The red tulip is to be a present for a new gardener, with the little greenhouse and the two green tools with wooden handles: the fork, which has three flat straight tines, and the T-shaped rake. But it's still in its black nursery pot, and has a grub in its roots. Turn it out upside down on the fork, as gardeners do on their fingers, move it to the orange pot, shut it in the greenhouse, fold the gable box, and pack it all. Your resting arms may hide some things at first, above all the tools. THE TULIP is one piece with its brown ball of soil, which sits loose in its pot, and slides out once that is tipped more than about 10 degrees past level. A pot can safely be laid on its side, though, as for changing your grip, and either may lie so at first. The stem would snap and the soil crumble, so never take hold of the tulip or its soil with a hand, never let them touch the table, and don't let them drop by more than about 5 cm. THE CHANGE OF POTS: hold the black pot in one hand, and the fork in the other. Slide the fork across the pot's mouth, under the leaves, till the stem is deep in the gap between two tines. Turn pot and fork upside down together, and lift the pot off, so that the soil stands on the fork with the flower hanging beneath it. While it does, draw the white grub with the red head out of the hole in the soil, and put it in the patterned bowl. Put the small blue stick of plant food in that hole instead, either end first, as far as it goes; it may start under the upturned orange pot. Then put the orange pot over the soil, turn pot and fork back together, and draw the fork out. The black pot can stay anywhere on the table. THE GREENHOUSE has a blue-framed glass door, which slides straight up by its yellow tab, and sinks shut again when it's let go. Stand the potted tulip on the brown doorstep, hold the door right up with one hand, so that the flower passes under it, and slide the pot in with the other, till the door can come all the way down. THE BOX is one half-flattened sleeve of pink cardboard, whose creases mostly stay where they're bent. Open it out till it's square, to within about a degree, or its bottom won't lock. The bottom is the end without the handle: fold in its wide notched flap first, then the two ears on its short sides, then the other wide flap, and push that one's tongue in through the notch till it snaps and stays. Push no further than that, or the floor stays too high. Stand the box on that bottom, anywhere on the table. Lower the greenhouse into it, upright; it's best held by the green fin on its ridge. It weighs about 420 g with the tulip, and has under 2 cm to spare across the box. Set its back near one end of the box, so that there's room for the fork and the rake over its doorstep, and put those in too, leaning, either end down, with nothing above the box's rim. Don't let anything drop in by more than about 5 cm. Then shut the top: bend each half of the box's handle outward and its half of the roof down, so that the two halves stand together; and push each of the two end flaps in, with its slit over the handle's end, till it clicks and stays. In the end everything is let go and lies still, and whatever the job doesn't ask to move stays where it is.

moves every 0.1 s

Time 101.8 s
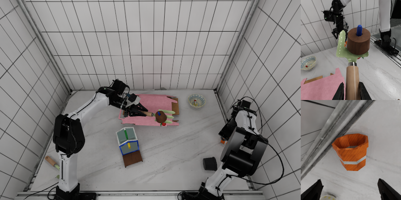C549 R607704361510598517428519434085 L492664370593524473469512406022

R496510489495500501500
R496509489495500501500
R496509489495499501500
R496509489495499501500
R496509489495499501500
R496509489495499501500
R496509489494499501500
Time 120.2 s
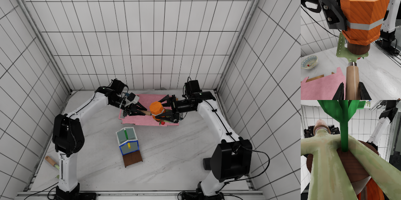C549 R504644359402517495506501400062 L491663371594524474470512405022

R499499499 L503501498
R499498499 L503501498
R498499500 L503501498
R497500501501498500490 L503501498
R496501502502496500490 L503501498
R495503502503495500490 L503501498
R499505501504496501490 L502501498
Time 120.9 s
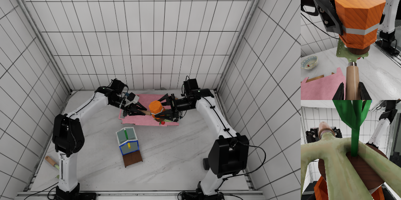C549 R503645361402519493507501400062 L491663371594523474470512405022

R503506499503497501490 L502502498
R508507494502499500490 L502502498
R512509491500501499490 L502502498
R514511491499502498490 L501502499
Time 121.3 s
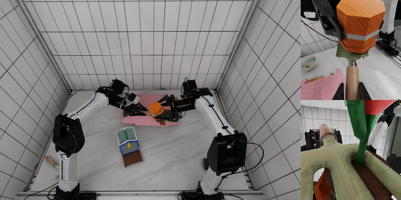C549 R503647360402519491510504401062 L492663371593523473470512406022

R517512492499504497490
R517511494501505497490 L498501501
R517511496502505496490 L497501502
R515512498501504496490 L496500503
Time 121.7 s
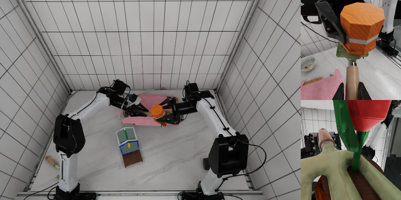C549 R505649358402519492509504400062 L493663370593524472468512406022

R514514500500504496490 L495500504
R512515499498504496490 L495501505
R512516499497504496490 L495500504
R511515499496503496490 L495500504
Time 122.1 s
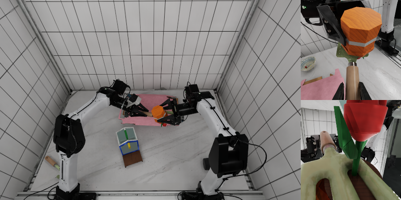C549 R506651359402520493508505400062 L493664370593525472469512406022

R509509499497502497490 L495500504
R506505498498502498490 L494500504
R506505499497502498490 L494500504
R507505499497502498490 L494500504
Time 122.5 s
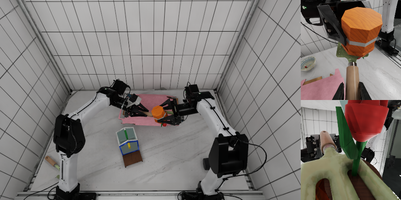C549 R506651358402520493509506401062 L493664370593525472469512406022

R508505500497503498490 L494500504
R508505500497503498490 L494499504
R508505500497503498490 L494499504
R508505500497503498490 L494500504
R508506500497503498490 L494499504
R508506500497503498490 L494500504
R508505500497503498490 L494500504
R508506500497503498490 L494500504
R508505500497503498490 L494500504
R509506500497503498490 L494499504
R508506500497503498490 L495500504
R508506500497503498490 L496500502
R508506500496503498490 L497499502
R508505500497503498490 L497499502
R508506500497503498490 L497499502
R508506500497503498490 L496500502
R508506500497503498490 L497500502
R509506500497503498490 L497499502
R509506500496503498490 L497500502
R506505498496502498490 L497500502
R506505499497502498490 L497499502
R506505499497502498490 L497500502
R506505499497502498490 L497499502
R507505499497502498490 L497500502
R507505499497502498490 L497499502
R506505498497502498490 L497500502
R505505498497502498490 L497499502
R504505498497502498490 L497499502
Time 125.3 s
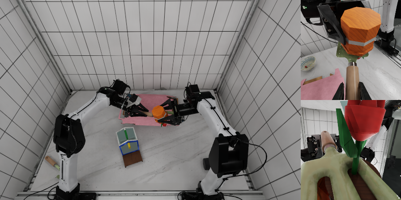C549 R506651359402520493508506400062 L493664370593525472469512406022

R504505498497502498490 L497499502
R505504498498502498490 L497499502
R505503498498501498490 L497498502
R505503498498501498490 L497498501
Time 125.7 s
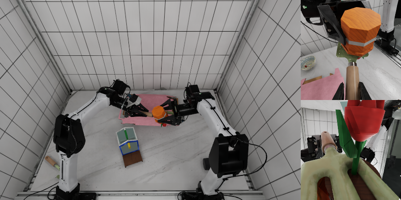C549 R506652359402520493508506400062 L493664370593525472469512406022

R504503498497501498490 L497498501
R504503499498502498490 L497498502
R504503499498502498490 L497498502
R504503499498502498490 L497498502
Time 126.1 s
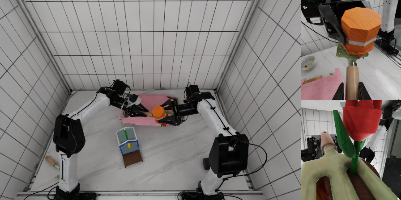C549 R507652359402520493508505400062 L493664370593525472469512406022

R504503499498501498490 L497498502
R504503499498501498490 L498498501
R504503498498501498490 L498498501
R504503499498501498490 L498498501
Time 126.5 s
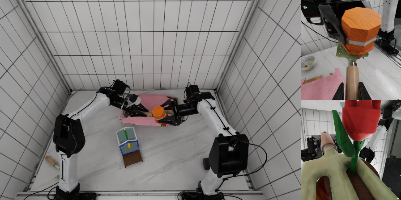C549 R507652358402520493508505400062 L493664370593525472469512406022

R504503499498501498490 L498498501
R505500498499502499490 L498498501
R506497497 L498498501
R508497496499503500490 L498498501
R510497495499503500490 L498498501
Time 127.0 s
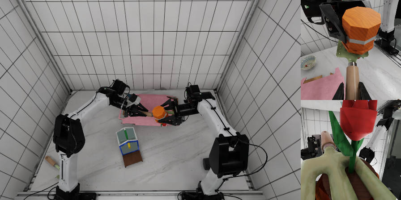C549 R507651358402520494507506400062 L492664370593525473469512406022

R511497494498503501490
R511497494497503501490
R510499494497503501490
R510501493497503500490
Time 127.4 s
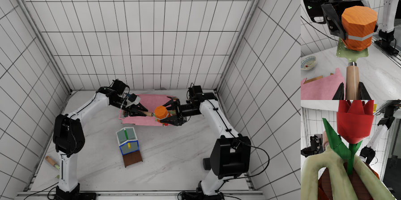C549 R509651358402519496505505400062 L492664370593524473469512406022

R508502495499503501490
R507503497
R505504498
R505505499
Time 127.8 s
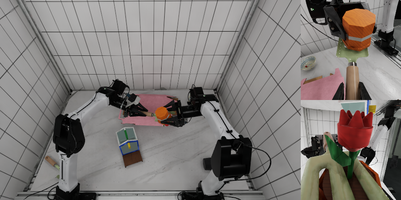C549 R510652358402518497504506400062 L492664370593524472469512406022

R504505499499502500490
R504506499
R502506499
R500505498498501500490
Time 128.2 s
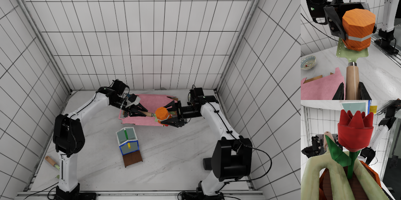C549 R510652358401517498504507400062 L492664370593525473469512406022

R500505498
R501505499497501499490 L501498500
R502505499497501499490 L502498500
R502505498497501498490 L502498500
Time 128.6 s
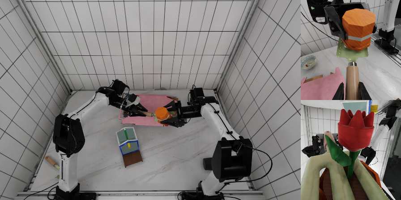C549 R510652358401516498503507400062 L492664370593525473469512406022

R502505498497501498490 L502498500
R502505498497501498490 L502498499
R502505499497501498490 L502498499
R502505499497501498490 L502498500
R502505498497501498490 L502498500
R502505499497501498490 L502498500
R502505498497501498490 L502498499
R502505498497501498490 L502498499
R502505498497501498490 L502498500
R502504498500501497490 L501498500501500499490
R502503498503501496490 L501498501503499498490
R502503496506500495490 L502496501506498497490
R501504494509500494490 L502495501510497496490
R501502493514499494490 L502491499515496495490
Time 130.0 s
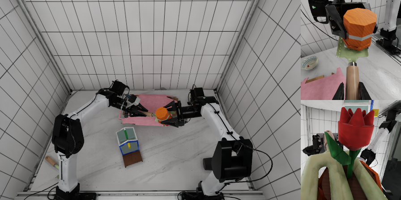C549 R510653358402519499503512401062 L492665371594523475471515406022

R501500493519498494490 L503486499520496494490
R502501494522498493490 L504484500524495494490
R503503495524498492490 L505484502526494493490
R504506495524499491490 L504485504529494493490
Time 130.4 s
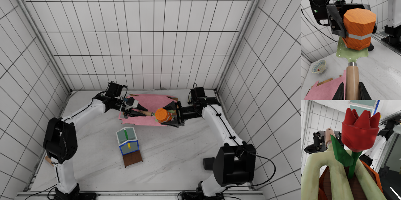C549 R510652356403523500507531405062 L492663370596520481475532409022

R504507495524499491490 L505485504530495493490
R504507496524499490490 L505485505531495493490
R504508497524499490490 L504485505531494494490
R504508498525499490490 L503485504531494494490
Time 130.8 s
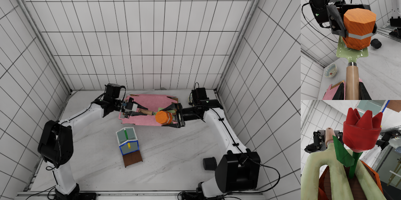C549 R510652354404529504511550414062 L493661370598517486480552417022

R504508498525499490490 L504485503531494494490
R505508499525499490490 L504484503532493493490
R505508500525499490490 L503484503532493493490
R505508501526499491490 L503484503532493493490
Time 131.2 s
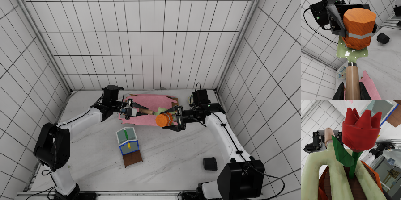C549 R511653352406534508517566426062 L493659370599513491485570431022

R505507502527499491490 L503483503532493492490
R505506503527499491490 L503483502531492492490
R505506504527500490490 L503482502531492492490
R505505505528500490490 L503482502531492492490
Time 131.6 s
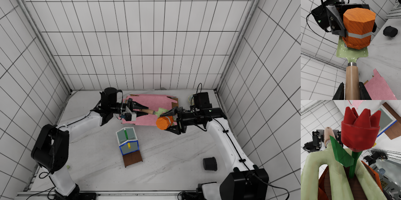C549 R512654350408537514523578442062 L494658369600508495491585448022

R506505505528500491490 L503482502532492492490
R506504506528499491490 L502482501531491491490
R505504507528499491490 L502482501531491491490
R505503508529499491490 L502486502530491491490
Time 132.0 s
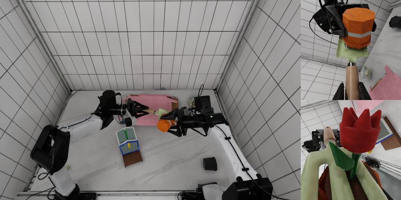C549 R512655350410540520530587461062 L494656369600501498498595468022

R505502508530500491490 L503489502529491492490
R506501509530500491490 L503490502528491492490
R506501510529500491490 L503492502528491492490
R506500511530500491490 L503492502527490491490
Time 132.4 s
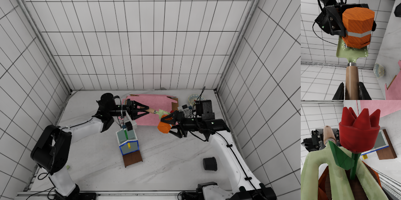C549 R513656349412540526536591481062 L495654368600495499505599491022

R506500511530500491490 L503494502527490491490
R506500511529500491490 L503495501526491491490
R506500512528500491490 L503495502525491491490
R506499512526501492490 L503496502522491492490
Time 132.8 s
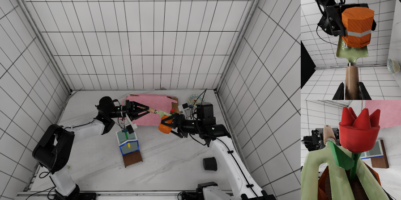C549 R514657349414539533542591502062 L495652367599488499512598514022

R506498512524501493490 L503497501519491493490
R505496511520501494490 L503497501515492493490
R504496511517501495490 L502498502512492494490
R503496510513502497490 L502497502508493495490
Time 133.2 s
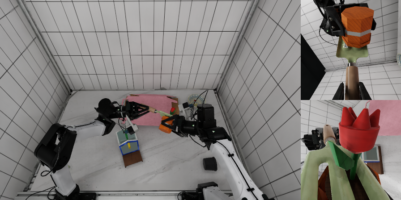C549 R514657349415538536545588514062 L495651366599484499516595527022

R502496509509502498490 L501496500505493496490
R501495508507501499490 L501494499503493496490
R501496507506501500490 L501493499503494496490
R501495507506501500490 L501493499503494496490
R501496507506501500490 L501494498503494496490
